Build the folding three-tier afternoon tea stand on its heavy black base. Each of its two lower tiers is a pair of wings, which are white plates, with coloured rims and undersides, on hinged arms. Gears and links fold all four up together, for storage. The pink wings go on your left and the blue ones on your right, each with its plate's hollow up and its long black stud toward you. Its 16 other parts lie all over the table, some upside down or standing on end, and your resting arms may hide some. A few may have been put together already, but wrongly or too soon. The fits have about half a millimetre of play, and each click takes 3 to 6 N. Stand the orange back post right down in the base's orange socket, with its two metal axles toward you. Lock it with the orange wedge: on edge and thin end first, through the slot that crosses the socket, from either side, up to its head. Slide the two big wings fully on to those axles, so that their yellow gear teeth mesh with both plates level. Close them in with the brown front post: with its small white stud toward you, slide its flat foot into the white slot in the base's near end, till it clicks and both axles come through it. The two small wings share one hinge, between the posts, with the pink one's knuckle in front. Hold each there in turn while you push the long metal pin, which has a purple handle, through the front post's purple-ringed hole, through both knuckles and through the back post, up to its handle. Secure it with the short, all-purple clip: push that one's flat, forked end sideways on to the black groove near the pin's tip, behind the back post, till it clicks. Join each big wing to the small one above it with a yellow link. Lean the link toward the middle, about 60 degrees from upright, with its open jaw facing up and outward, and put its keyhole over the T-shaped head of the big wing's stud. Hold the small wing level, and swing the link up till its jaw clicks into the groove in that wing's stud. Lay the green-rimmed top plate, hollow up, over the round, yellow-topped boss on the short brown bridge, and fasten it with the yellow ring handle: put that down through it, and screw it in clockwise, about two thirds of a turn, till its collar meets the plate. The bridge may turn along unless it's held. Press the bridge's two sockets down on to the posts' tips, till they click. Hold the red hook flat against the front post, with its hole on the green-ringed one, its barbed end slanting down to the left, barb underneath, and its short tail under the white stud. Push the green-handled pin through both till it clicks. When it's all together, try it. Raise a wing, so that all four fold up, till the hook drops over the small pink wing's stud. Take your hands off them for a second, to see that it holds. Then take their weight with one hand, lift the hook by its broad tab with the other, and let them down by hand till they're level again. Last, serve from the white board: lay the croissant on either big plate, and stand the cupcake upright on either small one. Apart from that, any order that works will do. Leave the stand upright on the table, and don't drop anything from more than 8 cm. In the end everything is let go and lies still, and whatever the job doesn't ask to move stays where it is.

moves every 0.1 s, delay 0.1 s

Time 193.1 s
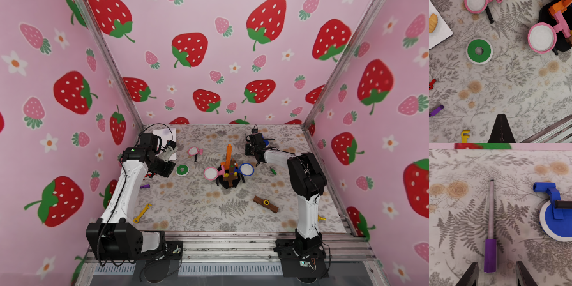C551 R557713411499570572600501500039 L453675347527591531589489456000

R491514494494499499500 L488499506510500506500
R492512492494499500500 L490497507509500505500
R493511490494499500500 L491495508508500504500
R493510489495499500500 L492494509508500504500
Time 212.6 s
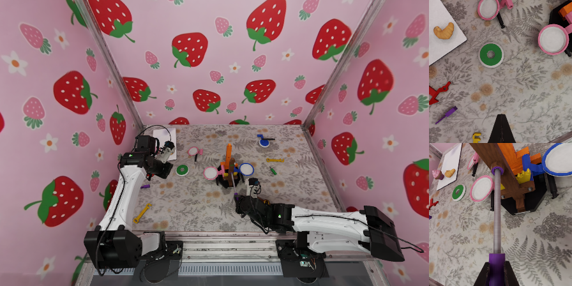C551 R526693324457562566587549510015 L449675349521589539590498456000

R500499502
R500499502
R500498502
hold
hold
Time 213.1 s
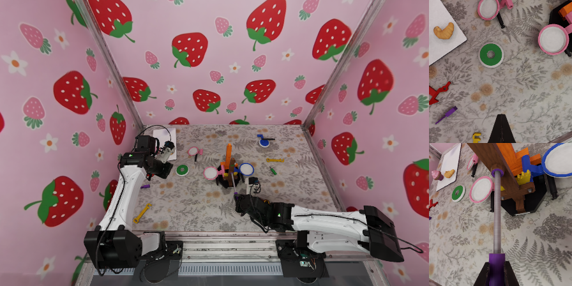C551 R526693325458563565587549509015 L449675349521589539590498456000

hold
hold
hold
hold
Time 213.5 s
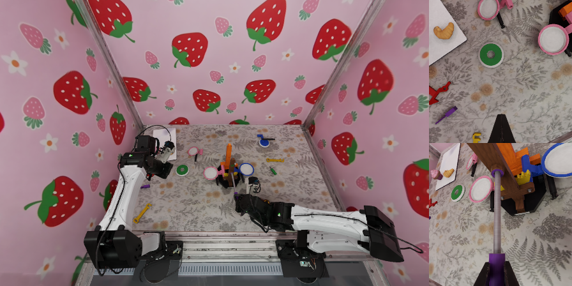C551 R526693325458563565587548509015 L449675349521589539590498456000

L502509512502505497540
L505517524504511494540
L506520527504512493540
L508522532506515492540
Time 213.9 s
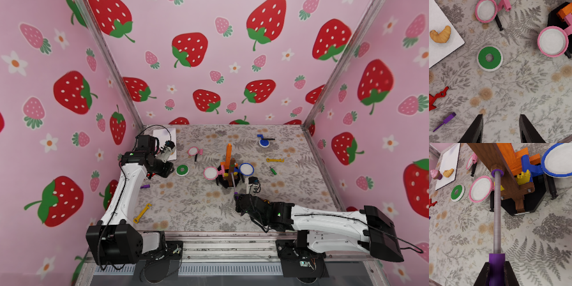C551 R526693325458563565587548509015 L450679352525589538588495453043

L511519535509517491536
L510515533510516491516
L511518534510517490500
L511518535510518489500
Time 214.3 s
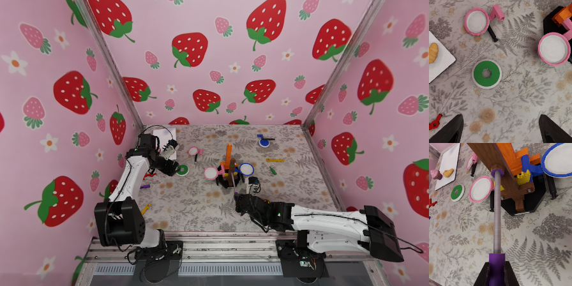C551 R526693325458563565587548509015 L452686361537585537581490442082

L511515532509516490500
L511515534510517490500
L511509538513517490500
L510505537513516490500
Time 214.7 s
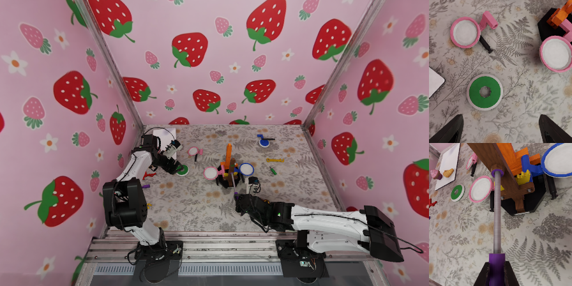C551 R526693325458563565587548509015 L454696370550580533570484431082

L510508537513516490500
L511510537512517489500
L509508533511516490500
L509511533511516489500
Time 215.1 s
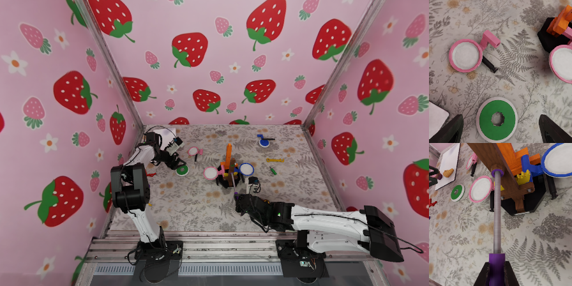C551 R526693325458563565587548509015 L457702381562572531558484420082

L510512532510517488500
L509510529509516489500
L511513528508516488500
L512512523507517488500
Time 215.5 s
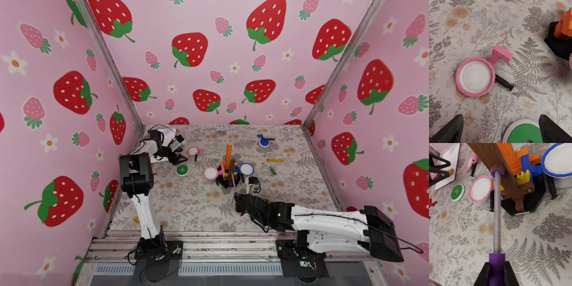C551 R526693325458563565587548509015 L459708393571565527545487412082

L511511522506516488500
L511511516505514489500
L511509509503512489500
L510506506502511490500
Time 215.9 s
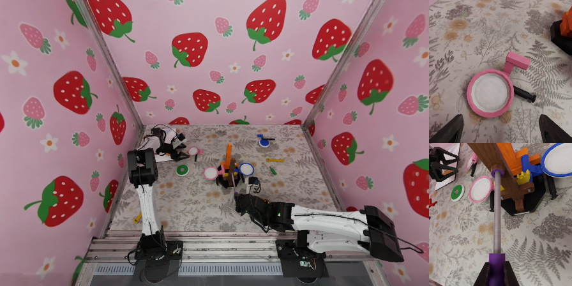C551 R526693325458563565587548509015 L460714402579557521532491406082

L508504505501509491500
L507503501499507493500
L507502498498506493500
L507502498498505493500
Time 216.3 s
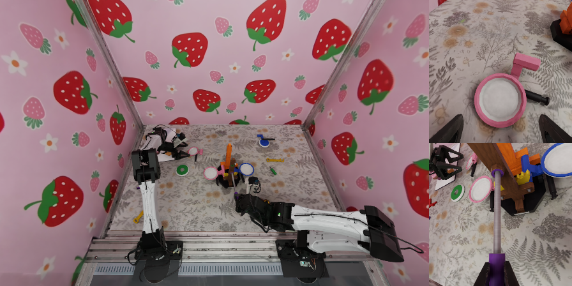C551 R526693325458563565587548509015 L461716406583553517524493403082

L506503499498505493500
L506505499498505493500
L506505499498505494500
L506503496497504494500
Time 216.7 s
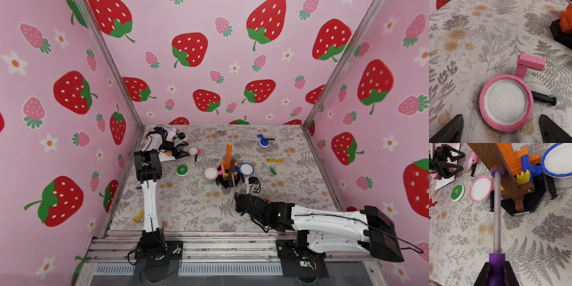C551 R526693325458563565587548509015 L461717409585551515520495402082

L505501494496503495500
L505499493496502495500
L505499493497501495500
L505500493497501495500
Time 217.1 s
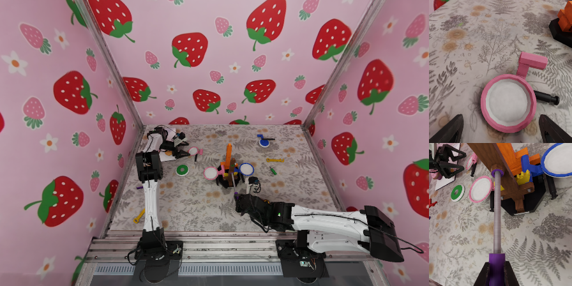C551 R526693325458563565587548509015 L462718409586550513518495402082

L505501494497501496500
L504499495497501497500
L503500496498500498500
L502501498
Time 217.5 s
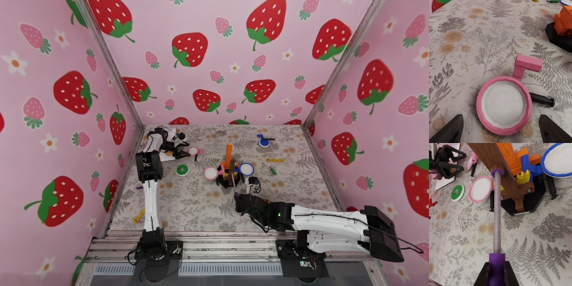C551 R526693325458563565587548509015 L462717408587548512518492402082

L501502499
hold
hold
hold
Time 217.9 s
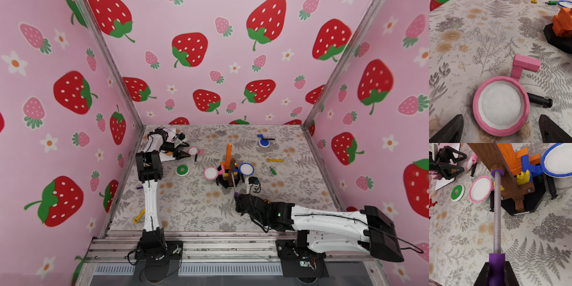C551 R526693325458563565587548509015 L463718407588547511518491402082

hold
L500498501
L505500501
L509502502
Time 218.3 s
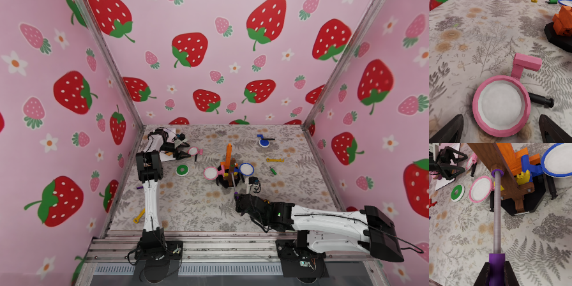C551 R526693325458563565587548509015 L463719407588547511518491402082

L510501502
L510496505
L507496504
L506497504
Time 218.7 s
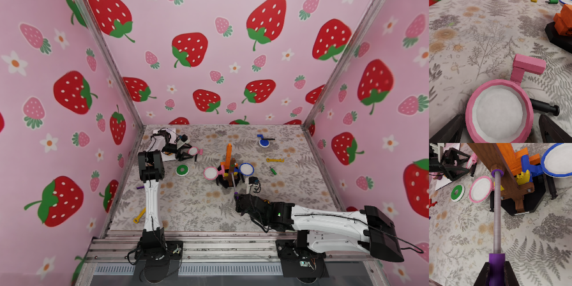C551 R526693325458563565587548509015 L466721407588546511517490402082

L504497503
L504498503
L505500502
L505501502
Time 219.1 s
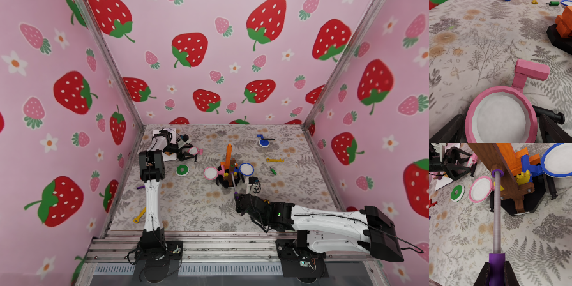C551 R526693325458563565587548509015 L468721408589544511517491402082

L504501501499500503500
L501500501499500503500
L499500500499500504500
L497500501499499504500
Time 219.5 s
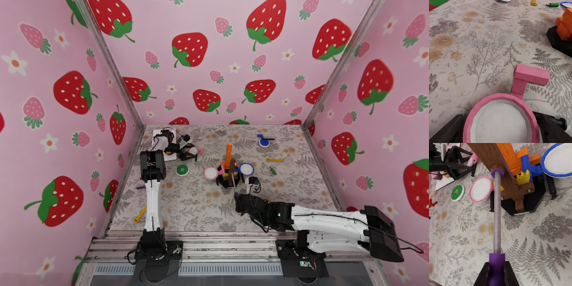C551 R526693325458563565587548509015 L470721408589544511516491402082

L497500501499499504500
L497501501499499504500
L497501501499499504500
L497500501499499504500
L497501501500500503500
L497501501
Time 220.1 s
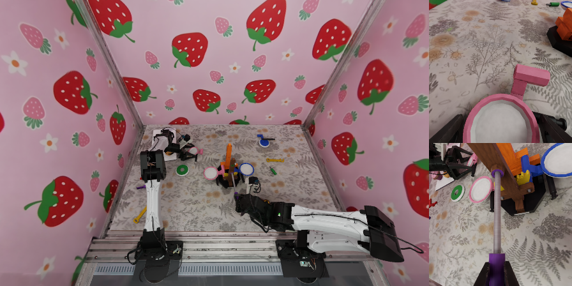C551 R526693325458563565587548509015 L470721408589545511517491402082

L497501501
hold
hold
hold
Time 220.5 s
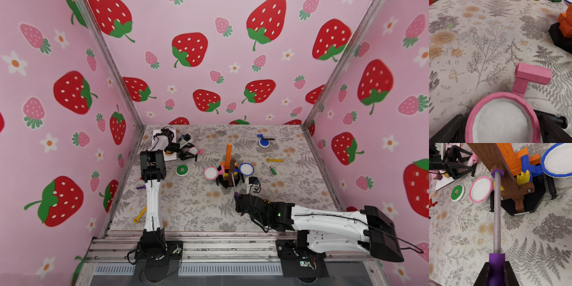C551 R526693325458563565587548509015 L470721408587548511517491402082

hold
L501500499500500499460
L501500500500500499460
L501500500501500499460
L501500500501500499460
